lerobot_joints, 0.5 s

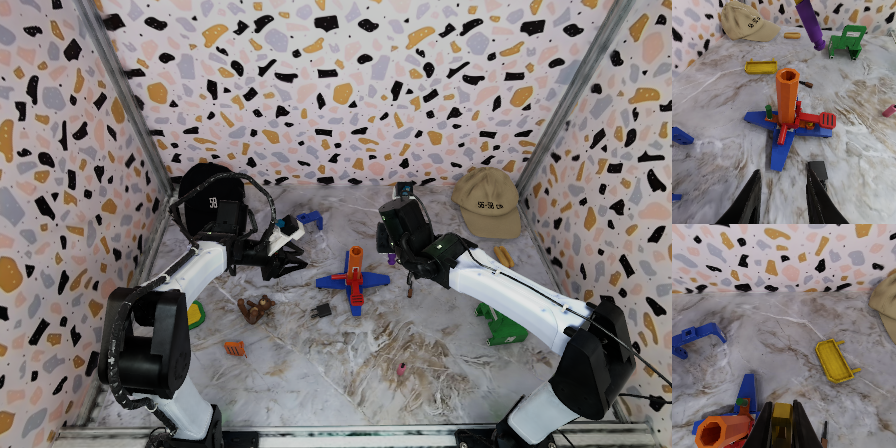R joints 39 93 77 -26 30 24, 400 -86 232, 83 2 -56, 2 -100 -1, 13. L joints -6 96 65 -28 54 51, 358 128 166, 22 -85 -48, -96 -27 3, 32. Camera -139 70 867, 65 -3 -76, -2 -100 3
{"right_j1.pos": 39.5, "right_j2.pos": 92.8, "right_j3.pos": 77.3, "right_j4.pos": -25.9, "right_j5.pos": 29.6, "right_j6.pos": 24.4, "right_grip.pos": 14, "left_j1.pos": -5.6, "left_j2.pos": 95.7, "left_j3.pos": 65.0, "left_j4.pos": -28.3, "left_j5.pos": 54.4, "left_j6.pos": 50.9, "left_grip.pos": 34}

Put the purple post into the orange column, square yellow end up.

{"right_j1.pos": 50.1, "right_j2.pos": 96.5, "right_j3.pos": 68.7, "right_j4.pos": 17.4, "right_j5.pos": 49.1, "right_j6.pos": 6.4, "right_grip.pos": 0, "left_j1.pos": -5.6, "left_j2.pos": 95.7, "left_j3.pos": 65.0, "left_j4.pos": -28.3, "left_j5.pos": 54.4, "left_j6.pos": 50.9, "left_grip.pos": 35}
